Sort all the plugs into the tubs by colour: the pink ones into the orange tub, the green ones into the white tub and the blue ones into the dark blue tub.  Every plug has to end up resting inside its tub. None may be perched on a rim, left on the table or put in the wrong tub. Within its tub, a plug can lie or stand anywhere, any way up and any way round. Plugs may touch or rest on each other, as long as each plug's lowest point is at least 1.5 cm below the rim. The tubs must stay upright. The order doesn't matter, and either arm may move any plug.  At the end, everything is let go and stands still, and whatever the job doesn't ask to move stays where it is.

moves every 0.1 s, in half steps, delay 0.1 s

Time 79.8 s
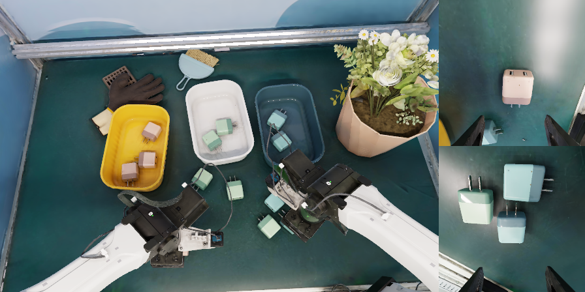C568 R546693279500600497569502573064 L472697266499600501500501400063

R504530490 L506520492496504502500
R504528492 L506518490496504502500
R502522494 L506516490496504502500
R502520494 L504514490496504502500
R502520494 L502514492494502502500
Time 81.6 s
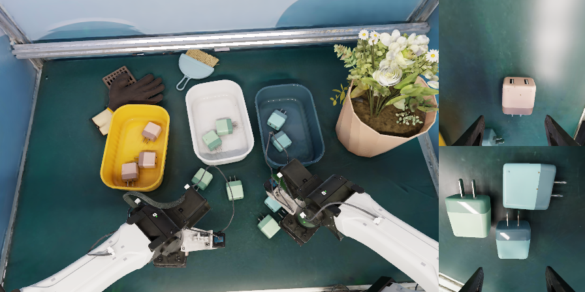C568 R546700278499600499570501572063 L473700266500600501499501400063

R504506494 L500504494
R502504498 L500502494
L500502496
L500502496
L500502496
L498502496
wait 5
R496504502
R492510506
R490520508 L500516500500504502500
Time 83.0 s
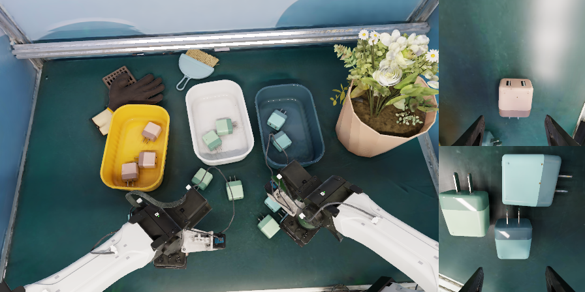C568 R547701277501600498570501572063 L473701265499600499499499400063

R490528508 L502530500500506502500
R492542506 L502546502
R494552506 L506550506
R494546506 L508540510506502496500
R492534510 L511530515506502494500
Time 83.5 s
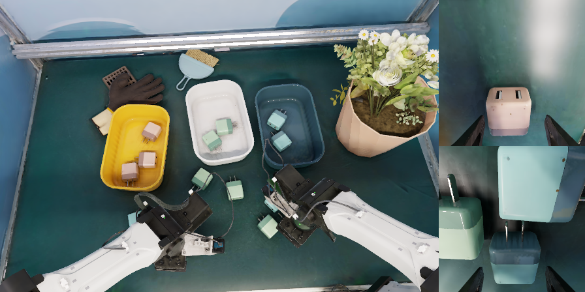C568 R547709277502600496570501572063 L472709263496600496496496400063

R489520512506500504500 L511516515506502494500
R489512512504500504500 L511510515506502494500
R492506508504500504462 L508506510504500496462
R494506506502500504462 L506502508504500498462
R494506502500500504480 L504500506502500498480
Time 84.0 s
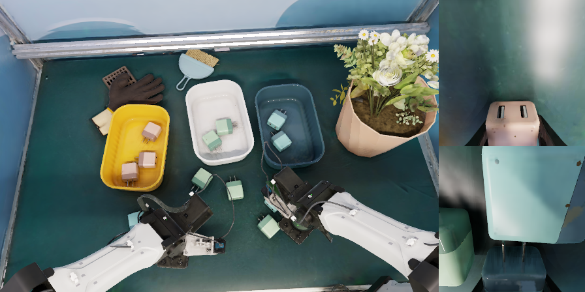C568 R547713278502600499570499572043 L473712264498600498495498400044

R494506500500500504485 L504500506502500498485
R494506500500500504485 L504502506502500498485
R494506500498500504485 L504502506502500498485
R494494500 L504490506
R494480498 L502478506
R494454498 L502452506
R492426502 L502426504
R490402504 L504404506
R492394502 L500400504
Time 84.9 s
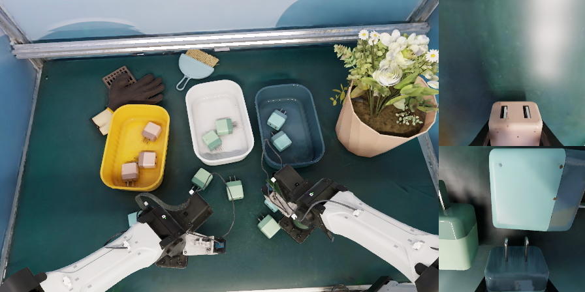C568 R546708279502600499570499572041 L473707265499600498495498400041

R500416492 L494420498
R507438486 L488440493
R507462484 L488462491
R502474490 L492474496
R498478496 L498478500
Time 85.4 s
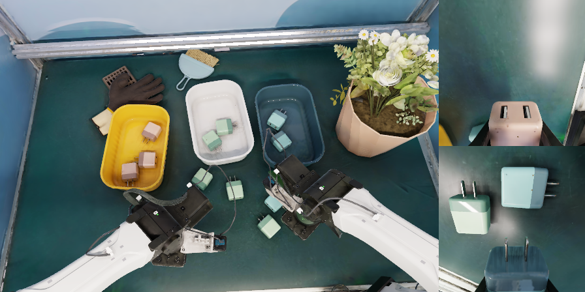C568 R546697279502600499570499572041 L473697264498600498494498400041

R494478500 L502478504
R492478502502500506490 L504478506504498496490
R492478504504500506490 L504478508506498496490
R492478504504500506490 L506478508506498496490
R492478504504500506490 L506478508506498496490
R492478504504500506490 L506478508506498496490
R492478504504500506490 L506478508506498496490
R492478504504500506490 L504478508506498496490
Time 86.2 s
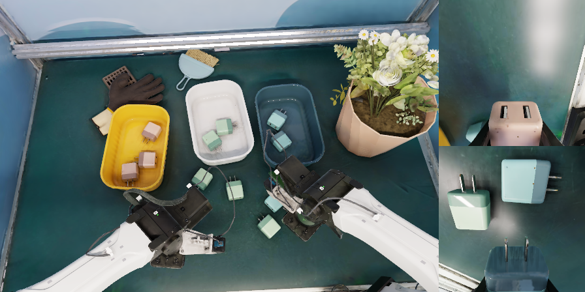C568 R547697278503600498570500572042 L472696264497600497494497400041

R492482504502500506490 L504482508506498496490
R494488502 L500490506
L498496504
L498496504
L498496504
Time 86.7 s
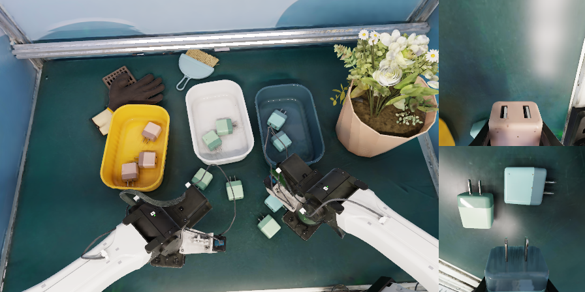C568 R546694278501600499570500572042 L473694264499600499494499400041

L498496504
L498496504
L498496504
L500496504
L500496504
L500498504
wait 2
R499490512500496500490 L495486512
R501480522500490500490 L489474521504498498490
R500468546500480500490 L480462545506498494490
